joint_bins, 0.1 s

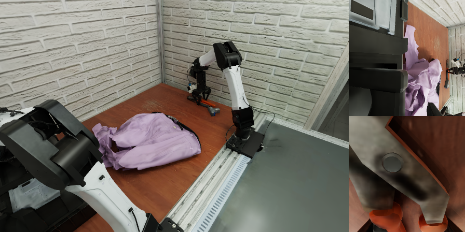R joints -27 125 91 -64 2 -18, 332 -486 14, -15 2 -99, -16 -99 0, 67. L joints 24 115 104 -69 53 9, 433 343 208, 41 -69 -59, -3 -66 75, 47. Camera -159 406 606, 51 -63 -58, -78 -63 0

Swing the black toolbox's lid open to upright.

128 128 128 128 128 128 75 128 129 129 127 128 129 133
